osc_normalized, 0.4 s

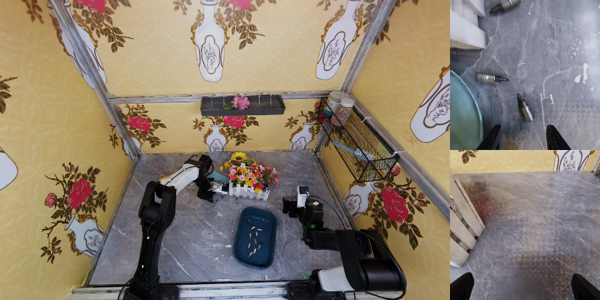R 350 -307 83, 90 1 -43, 0 -100 -3, 93. L 402 86 47, -5 -31 -95, -98 19 -1, 42. Camera -104 13 892, 70 0 -71, -2 -100 -2

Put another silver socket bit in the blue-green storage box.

[0.000, 0.000, 0.000, 0.000, 0.000, 0.000, -1.00, 0.002, -0.012, -0.063, 0.001, 0.001, -0.002, 0.09]
